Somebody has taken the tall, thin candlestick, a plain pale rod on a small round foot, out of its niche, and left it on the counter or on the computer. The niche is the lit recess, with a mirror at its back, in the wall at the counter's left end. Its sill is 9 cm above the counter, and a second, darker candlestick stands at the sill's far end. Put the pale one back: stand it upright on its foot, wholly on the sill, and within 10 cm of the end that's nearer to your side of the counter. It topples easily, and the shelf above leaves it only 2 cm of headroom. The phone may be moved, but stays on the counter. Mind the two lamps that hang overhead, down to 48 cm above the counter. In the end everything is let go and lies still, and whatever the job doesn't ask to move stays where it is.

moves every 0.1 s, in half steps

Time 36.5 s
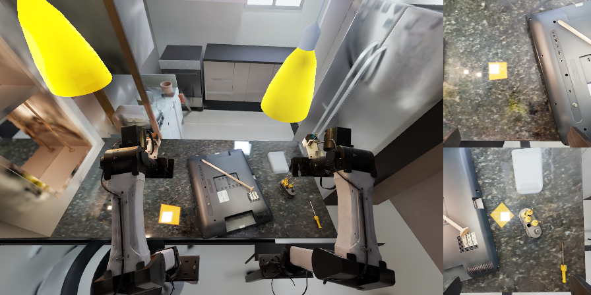C550 R580643340500589545600499502094 L443641337498588547600502501095

L514508505498496496460
L529518511495492491460
L564540526490480479468
L589560539483468470489
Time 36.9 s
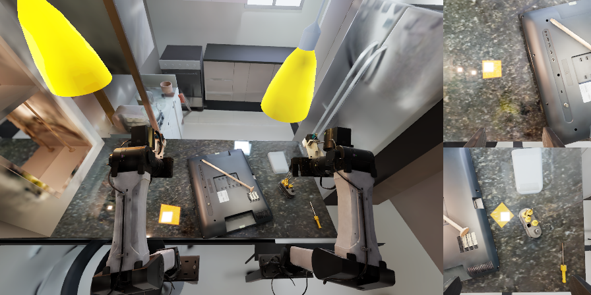C550 R580643340500589545600499502094 L451645339502590545600497503048

L608576549477456466494
L613580554475446465500
L613578556475440469500
L613576556475436471500
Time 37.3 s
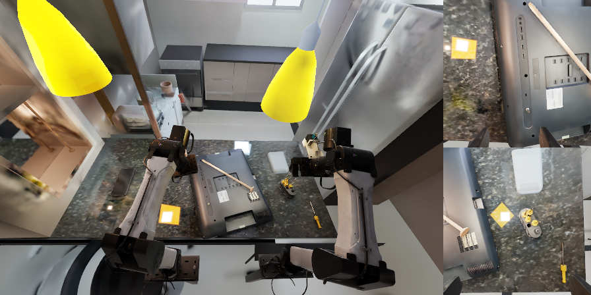C550 R580643340500589545600499502094 L471658347510595531596483521045

L613576558474434475500
L615574558474432479500
L617568560476432483500
L619564560477432488500
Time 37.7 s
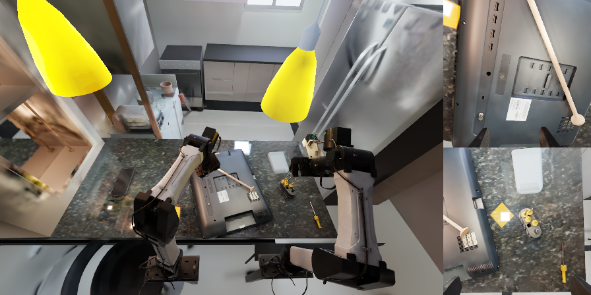C550 R580643340500589545600499502094 L491673355511598518585481548045

L613564556477434492500
L610568549476436496500
L593560539478442500500
L576554528480448504500
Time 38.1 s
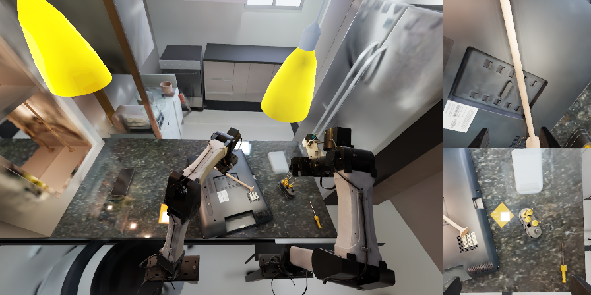C550 R580643340500589545600499502094 L511684365511599512569483570045

L545536511481460506500
L522526498483470508500
L499514488485480509500
L489508485489486509500
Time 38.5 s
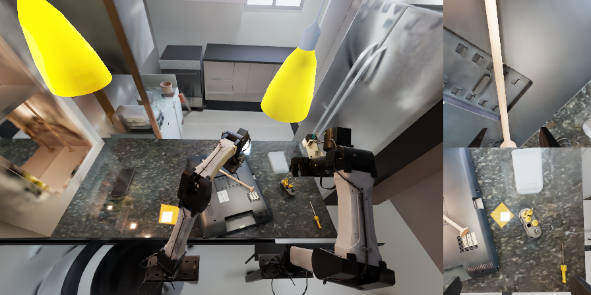C550 R580643340500589545600499502094 L518687368511599510560486579045

L484508482489492509500
L483508484491494509500
L485508486491496509500
L485508486493496509500
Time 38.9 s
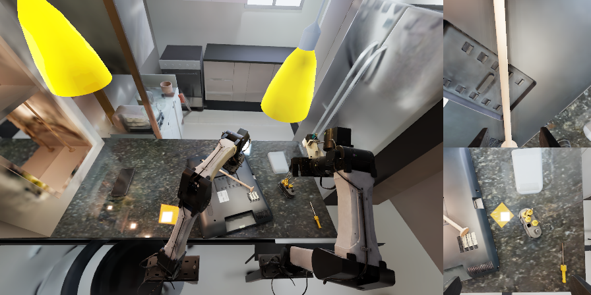C550 R580643340500589545600499502094 L517687367509599508558488580045

L487508489493498507500
L491506491495498506500
L495506493
L498504498
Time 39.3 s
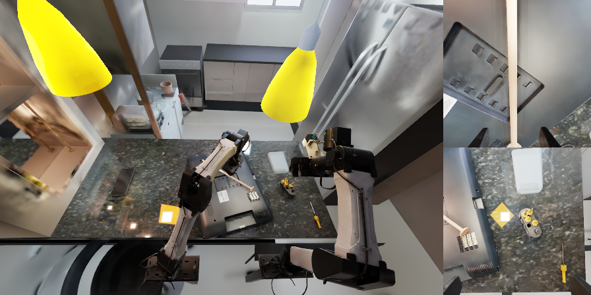C550 R580643340500589545600499502094 L516688366506600506558491581045

hold
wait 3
L502512502
L502522500
L504544500
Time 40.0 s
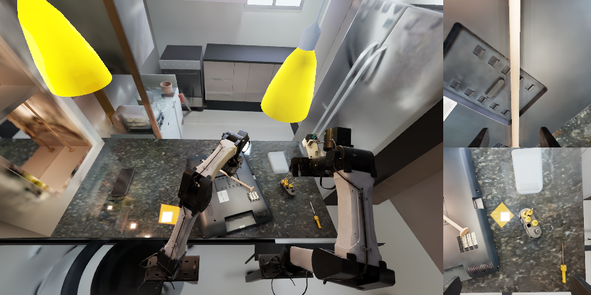C550 R580643340500589545600499502094 L515691365505600504558493581045

L508558499
L510552505505500494500
L513544511507500493500
L515526516511500491500
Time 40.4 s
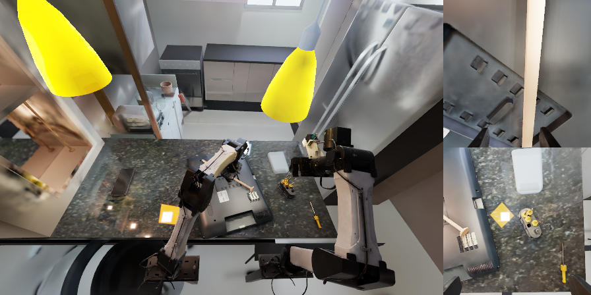C550 R580643340500589545600499502094 L515702364504600502558497582045

L515520516509500493500
L513512511507500493500
L511504509507500495500
L508504503505500494500
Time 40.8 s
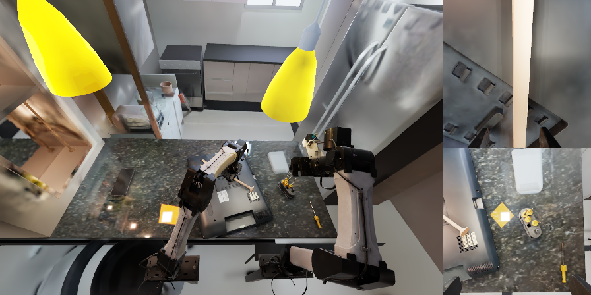C550 R580643340500589545600499502094 L516704366505600504557493582045

L506502501
L506498501
L506494501
L506494501
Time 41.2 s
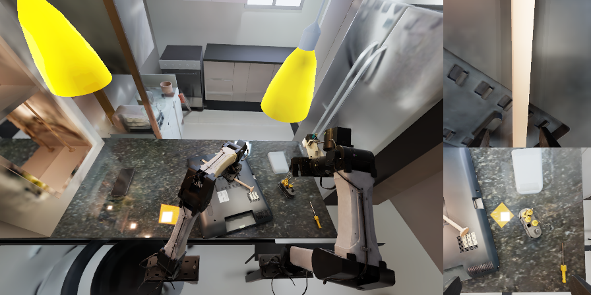C550 R580643340500589545600499502094 L516706366505600505557493582045

L504494498
L506490499
L504488500
L504486500
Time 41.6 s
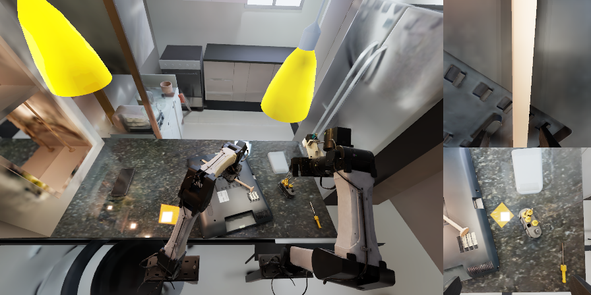C550 R580643340500589545600499502094 L516706365506600505557493582045

L502488500
L502490500
L500494500
hold
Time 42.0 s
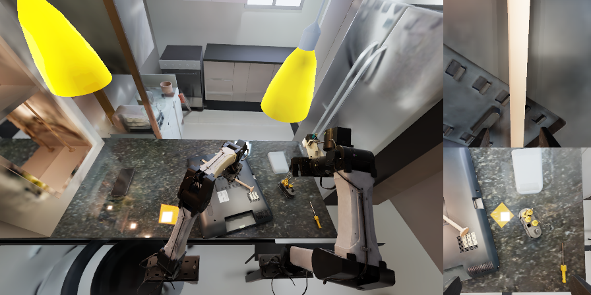C550 R580643340500589545600499502094 L516704366507600506557491582045

hold
hold
L498502500500502502460
L498502500500500502460
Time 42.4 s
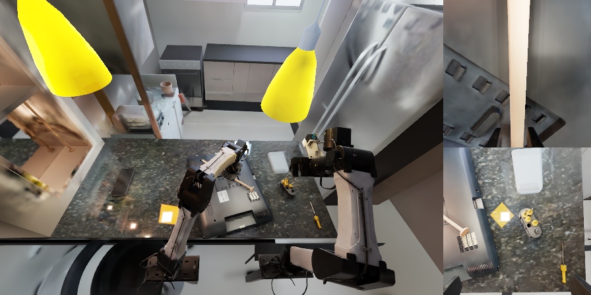C550 R580643340500589545600499502094 L516704366507600506557491582017

L498502500500500502477
L498502498498500502491
L498502498498500502491
L498502498498500502491
L494484497500502502491
L492466499
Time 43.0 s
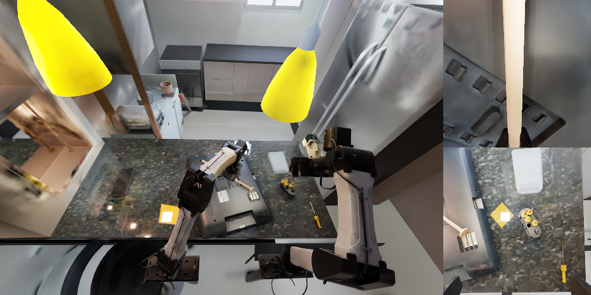C550 R580643340500589545600499502094 L516704365507600505557492582011

L459430504518502502491
L432396517536504500491
L393380525552506503491
L365372545566504505491
